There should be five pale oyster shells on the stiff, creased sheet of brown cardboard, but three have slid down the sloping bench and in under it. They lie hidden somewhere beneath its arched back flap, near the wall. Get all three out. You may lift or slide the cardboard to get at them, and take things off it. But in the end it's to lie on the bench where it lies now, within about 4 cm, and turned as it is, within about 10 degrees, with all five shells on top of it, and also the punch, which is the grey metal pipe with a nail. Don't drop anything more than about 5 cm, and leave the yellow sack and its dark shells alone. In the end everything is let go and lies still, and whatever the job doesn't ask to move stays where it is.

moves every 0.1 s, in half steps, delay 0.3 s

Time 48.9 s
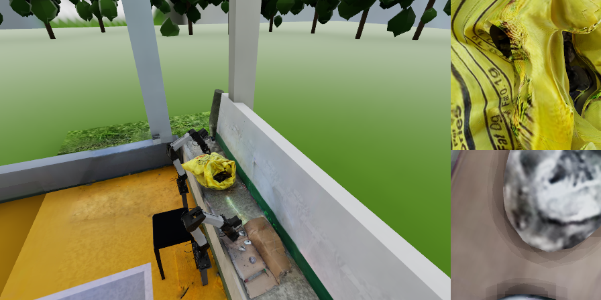C534 R519856485524592530568506427073 L468781654547586517532501405095

R528410473502502498500
R545440439504506503500
R552464421503506505500
R567480409505504505500
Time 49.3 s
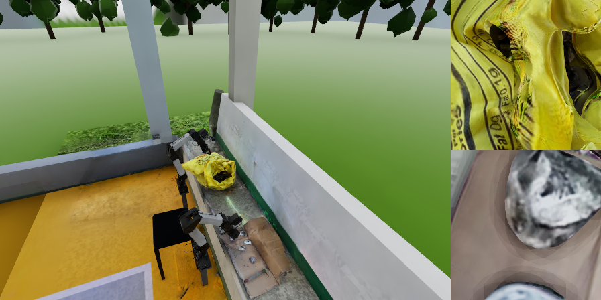C534 R523845484528591531567504426073 L468781654547586517532501405095

R579484412507500504500
R590484414511498498500
R597486413511498496500
R601490414511498494495
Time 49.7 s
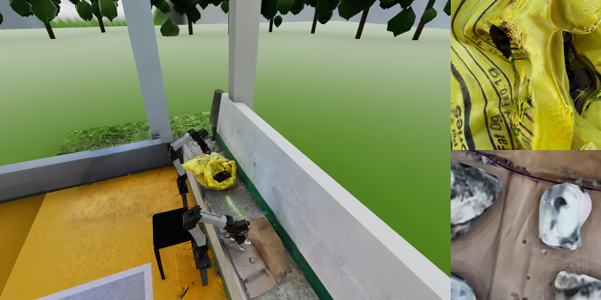C534 R534842468529591530559508420073 L468781654547586517532501405095

R605494413511500494495
R607496413511500494492
R607498411513502496492
R605500411513504496492
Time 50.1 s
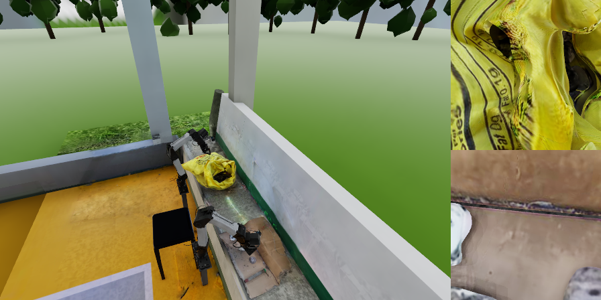C534 R551842450532589532555510417068 L468781654547586517532501405095

R603502410515504499492
R599502411514506501492
R599504413516506501492
R589508420516508503492
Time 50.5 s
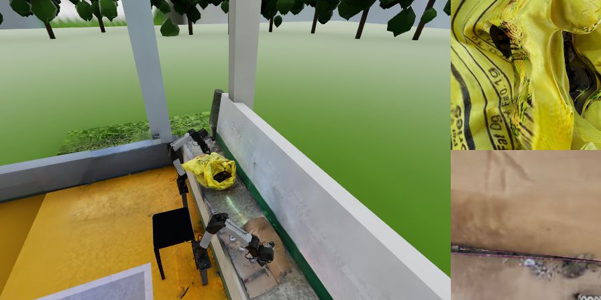C534 R571843433537586534550511414057 L468781654547586517532501405095

R582514426518508503492
R560528445517508505492
R542538461519510508492
R527548477521510508492
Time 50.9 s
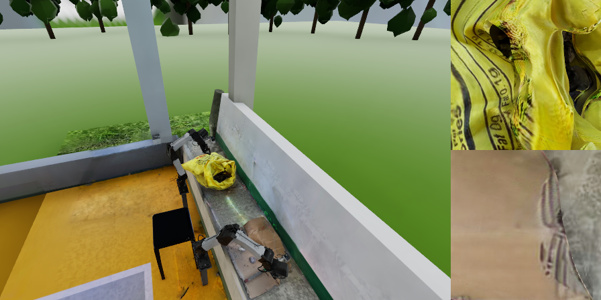C534 R590843415543584534546512412045 L468781654547586517532501405095

R524550482521512508492
R514538493517510505492
R504522501513506505492
R500506508511504504492
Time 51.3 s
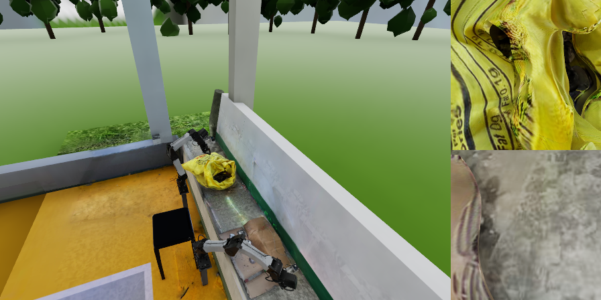C534 R598849407545582536542517411033 L468781654547586517532501405095

R500502510509502504492
R500502508507502504492
R498508510507502504492
R498510510507502505492
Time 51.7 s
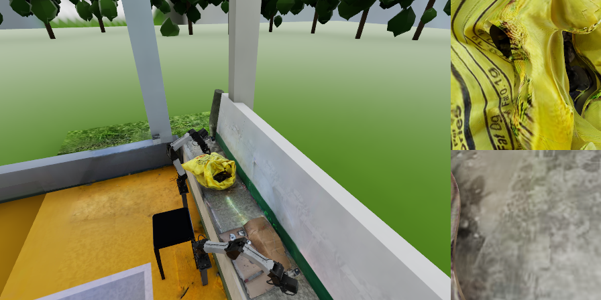C534 R598851406545581537540519410021 L468781654547586517532501405095

R498510510507502505493
R498510510507502505495
R498510510507502505495
R498510510507502505495
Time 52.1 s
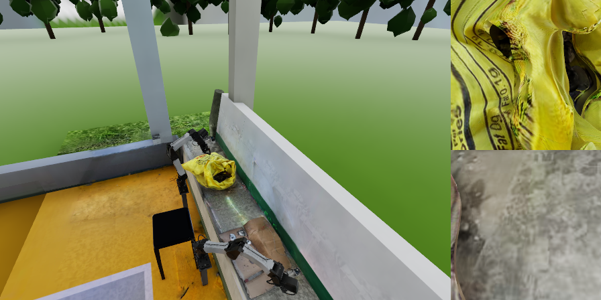C534 R598851406545581537540519410009 L468781654547586517532501405095

R498508508507502504500
R496506507506500503500
R499502506
R499500504
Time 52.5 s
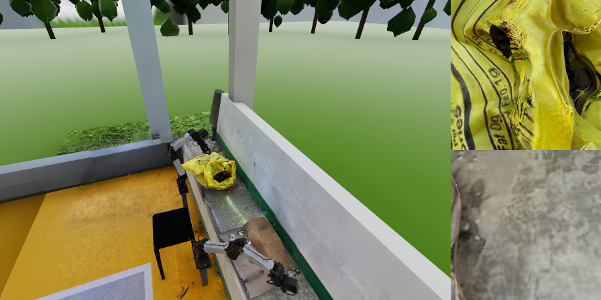C534 R598852407545581538539521410000 L468781654547586517532501405095

hold
hold
hold
R502520502
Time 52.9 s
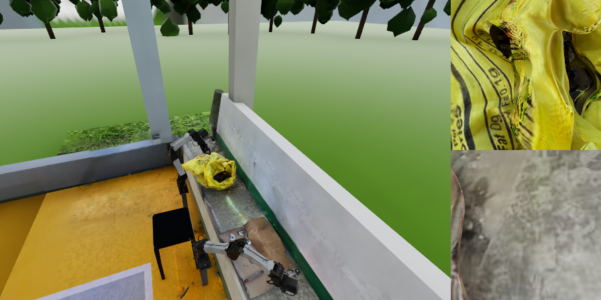C534 R598852407544581539539523411000 L468781654547586517532501405095

R504540501
R504554501
R501564504
R496554509
R498540512
R494522519
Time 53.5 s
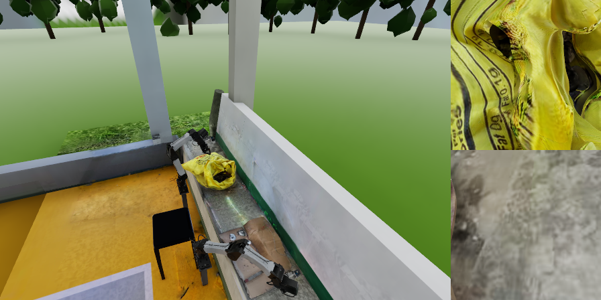C534 R598857407543581540539523411000 L468781654547586517532501405095

R495506526
R487486536496496499500
R479474547496492507500
R462474560498486518500
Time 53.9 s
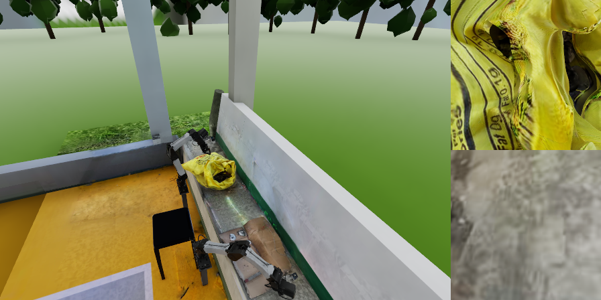C534 R596866409543581541538525411000 L468781654547586517532501405095

R448476567499482524500
R433480572502478531500
R422484576503476537500
R414486577502476541500
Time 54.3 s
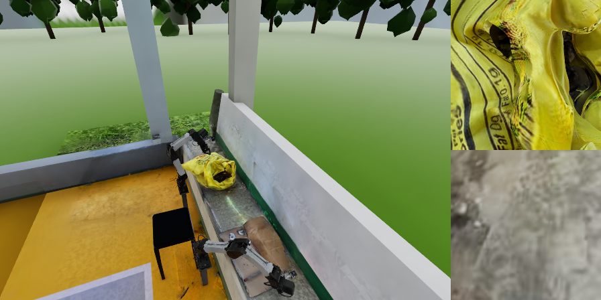C534 R595864413540582541540525412000 L468781654547586517532501405095

R407486578504476544500
R404486575503476545500
R402486572503474545500
R408484565502478541500
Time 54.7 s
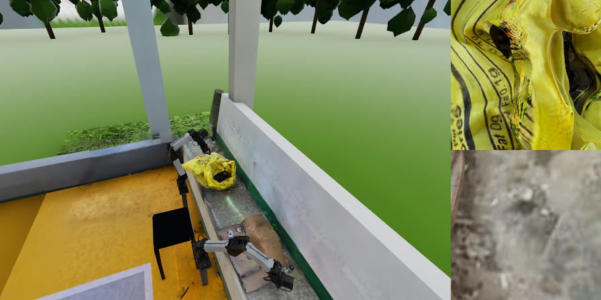C534 R589863421528585545545530416000 L468781654547586517532501405095

R413484558501480537500
R421486548500486531500
R426486543499488524500
R437486532500490520500
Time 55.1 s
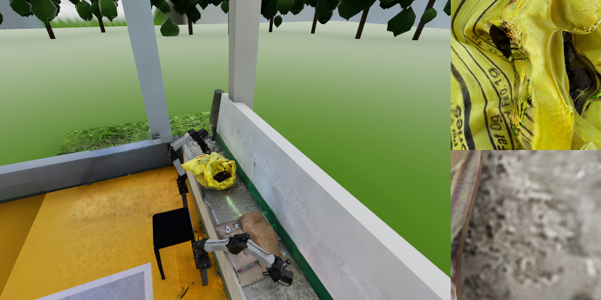C534 R582863428513586549547538420000 L468781654547586517532501405095

R448486524498492518500
R460484519497492514500
R460486519497494514500
R460486517497494514500
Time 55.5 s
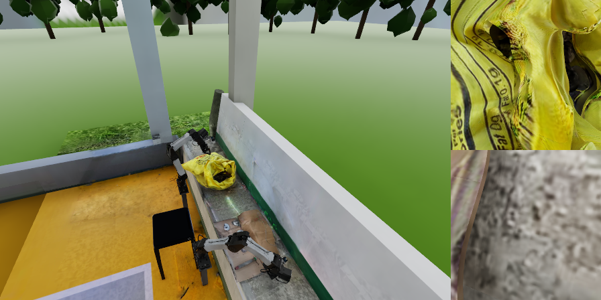C534 R578863432508586550547540421000 L468781654547586517532501405095

R460486517497494514500
R462486517497494514500
R462486517497494514500
R462486517497494514500
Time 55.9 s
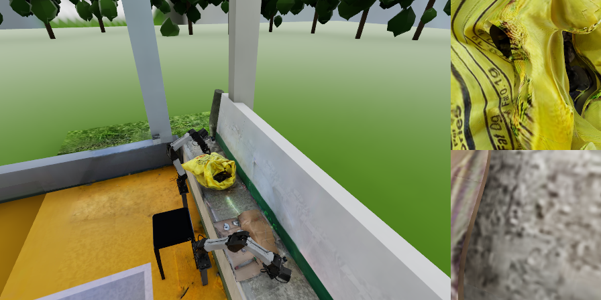C534 R577863432508586550547541422000 L468781654547586517532501405095

R462486517497494514500
R462486517497494514500
R467486514498494512500
R478488508498496508500
R489490502
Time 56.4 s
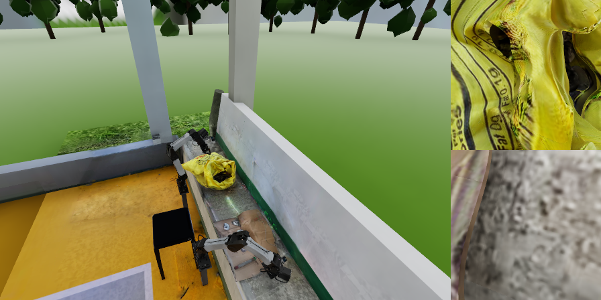C534 R575862433506587549547541422000 L468781654547586517532501405095

R496492497
R499492496
R501492496
R501492496
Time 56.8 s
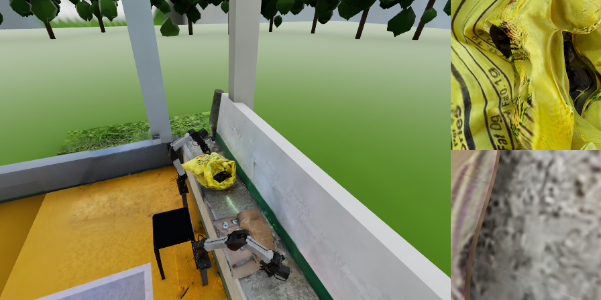C534 R573862434501587549546543422000 L468781654547586517532501405095

R501492496
R501492496
R501492496
R501492496
R501492496
R501492496
R501492496
R503494496
R505496497
R505496497
R505496497
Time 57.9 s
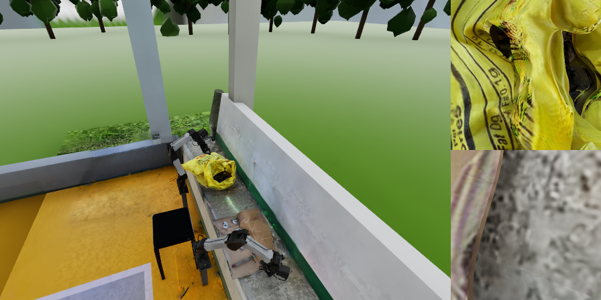C534 R572861434500587549546543423000 L468781654547586517532501405095

R496496511502500498500
R484494528
R478494540504498499500
R482496549505498497500
R492498553505498495500
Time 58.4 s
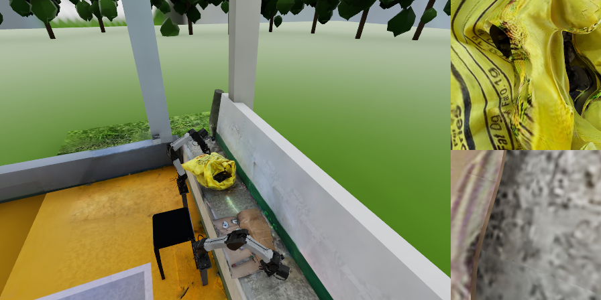C534 R570861435499587549546544423000 L468781654547586517532501405095

R497500555505500495500
R501500555507502495500
R503502558509502496500
R508502561509504496500
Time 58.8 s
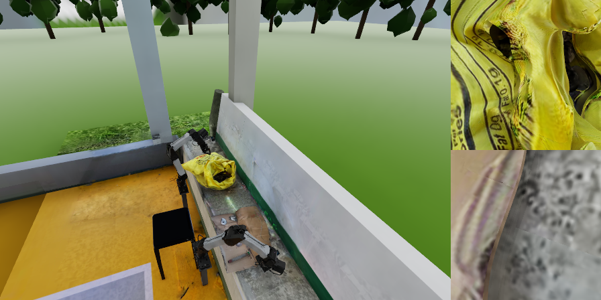C534 R563860443495587550548546425000 L468781654547586517532501405095

R512500564511504496500
R517500567511504494500
R519500569511504494500
R523500570511506494500
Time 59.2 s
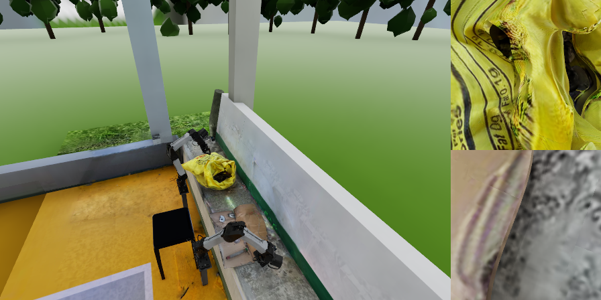C534 R561860451492586550549547426000 L468781654547586517532501405095

R527500571509506494500
R531500569510508492500
R533500570510508492500
R535500568510508492500
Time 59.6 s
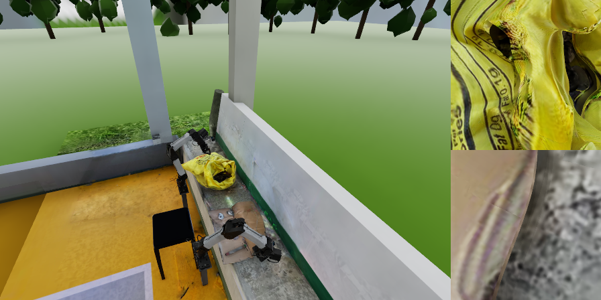C534 R560861460490586550549548427000 L468781654547586517532501405095

R537502569510508492500
R537502562510508492500
R537502558510508492500
R535502548512508492500
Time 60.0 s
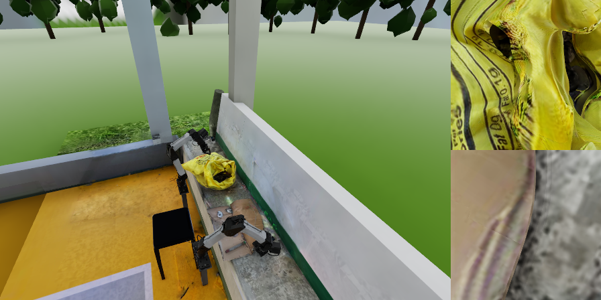C534 R561861468490586550549548427000 L468781654547586517532501405095

R535502541512508492500
R539500522507510487500
R544498507503510482500
R550488485500510480500
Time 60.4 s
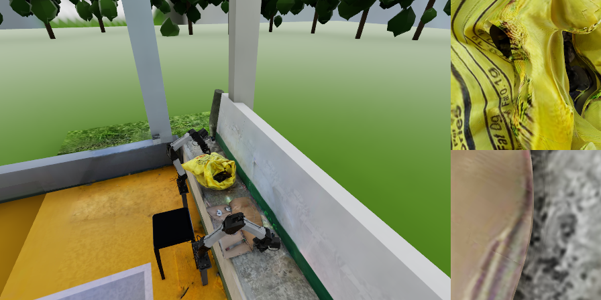C534 R563861474490586550549548427000 L468781654547586517532501405095

R555476470497510475500
R558444463493510472500
R559418461490510469500
R542388476488510469500
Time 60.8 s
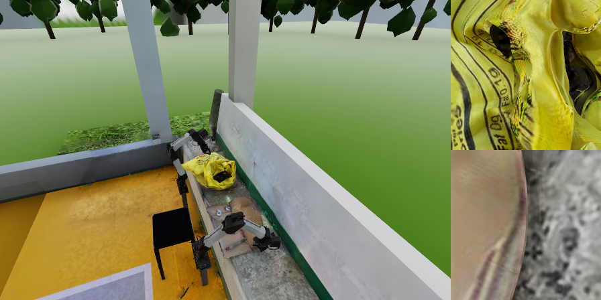C534 R564861475493586550548547426000 L468781654547586517532501405095

R522370494487510471500
R484372519487512473540
R455386540488512477540
R427404559489512482540
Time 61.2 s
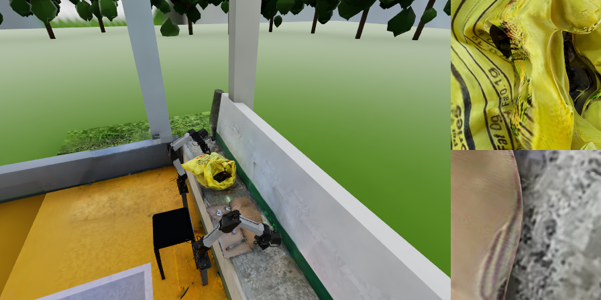C534 R567847471504589545550537422000 L468781654547586517532501405095

R425414561489514484540
R428416557489516482540
R430414556489518482528
R430412557489520482512
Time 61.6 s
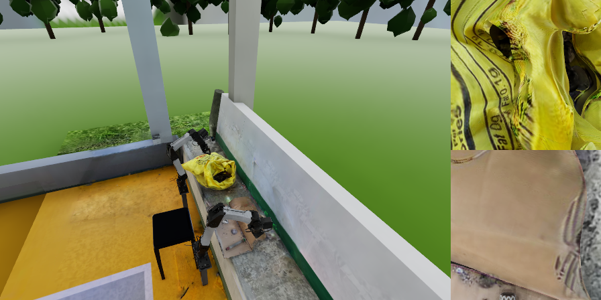C534 R553827480512591539553527420066 L468781654547586517532501405095

R430412557489520482500
R428414557489522482500
R432410556489524482500
R437400559490526478500
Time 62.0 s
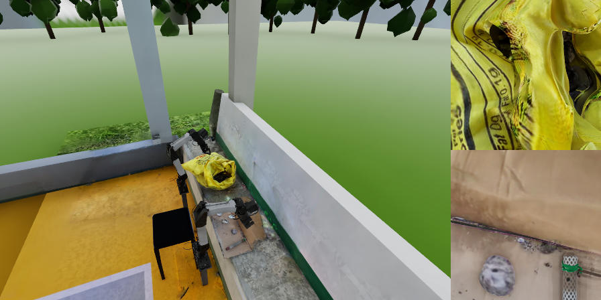C534 R535812491520592533555518418093 L468781654547586517532501405095

R439394561492528476500
R435396559492530476500
R434398556494532478500
R472432537495530483500
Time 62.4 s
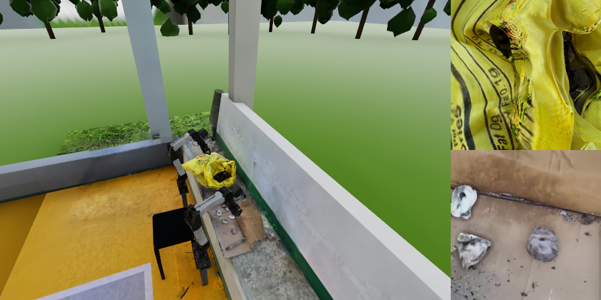C534 R517798502525593526556508418093 L468781654547586517532501405095

R508472520498530489500
R532498504498528491500
R534498513504520493500
R534494523506514491500
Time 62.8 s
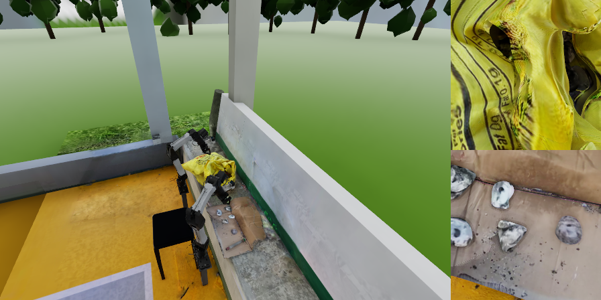C534 R505785508533592521554501416093 L468781654547586517532501405095

R535494527508512489500
R535492531510512490500
R535492531510510490500
R535492531510510490500
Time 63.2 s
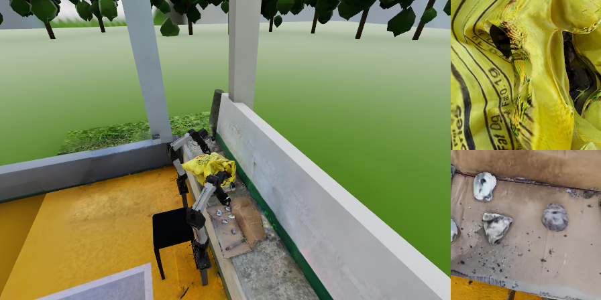C534 R505786505533593517550498413093 L468781654547586517532501405095

R534492533510508490500
R532492533510508490500
R532492533510508490500
R534492533510508490500
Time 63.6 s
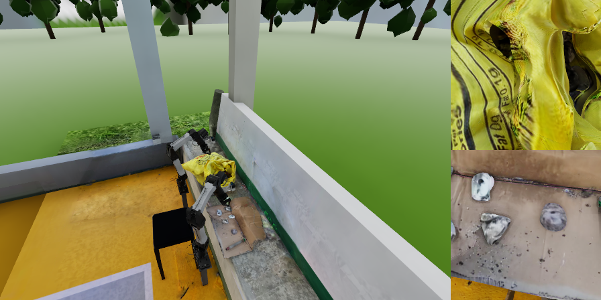C534 R505786505533593516549498413093 L468781654547586517532501405095

R535492531510510490500
R535492531510510490500
R532492533510508490500
R532492533510508490500
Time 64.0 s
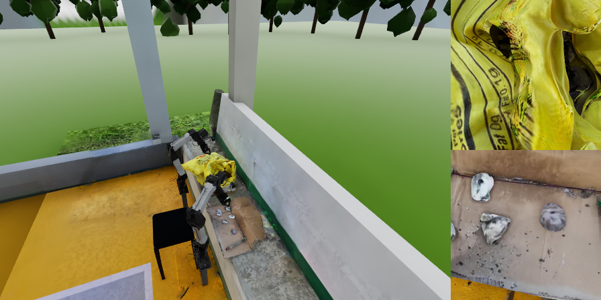C534 R505786505533593516549498413093 L468781654547586517532501405095

R532492533510508490500
R535492531510508492500
R535492531510508492500
R532492533510508490500
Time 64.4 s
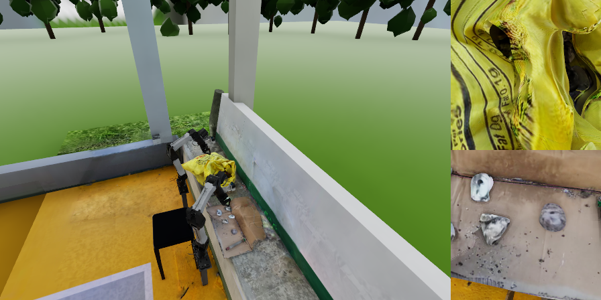C534 R505786505534593516549498413093 L468781654547586517532501405095

R532492535512508490500
R532492535512508490500
R534492533512508490500
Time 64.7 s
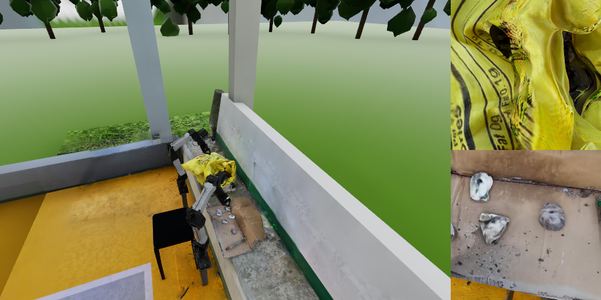C534 R505786505534593516549497413093 L468781654547586517532501405095

R534492533512508490500
R532492533512508490500
R532492535512508490500
R532490535512508490500
R532492535512508490500
R534492533512508490500
R534492533512508490500
R532492535512508490500
R532492535512508490500
R532492535512508490500
R534492533512508490500
done
